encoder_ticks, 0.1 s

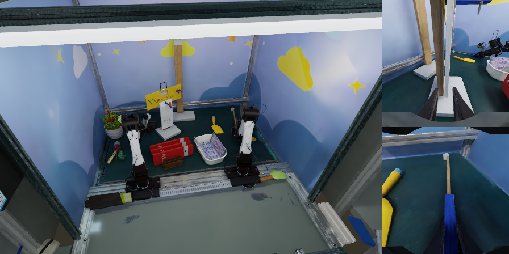R joints -15 113 28 56 -4 -2, 406 -401 15, 87 -18 -47, -21 -98 -1, 18. L joints 7 124 49 72 69 2, 440 202 118, 48 -88 0, -88 -48 0, 26. Camera -795 143 1051, 77 -12 -62, -15 -99 0
1872,3336,2371,2688,2006,2030,18,2129,3457,2608,2866,2830,2073,26

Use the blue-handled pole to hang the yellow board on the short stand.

1872,3336,2371,2688,2006,2032,40,2129,3457,2608,2866,2830,2073,26
